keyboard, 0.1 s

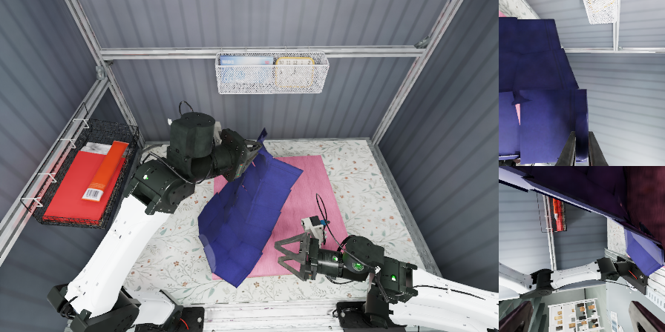R 80 612 216, -95 17 25, 17 98 -4, 92. L 15 419 394, 71 34 62, 29 -94 19, 11. Camera 882, 0 78 63, 100 0 0

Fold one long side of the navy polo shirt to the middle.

L> x11
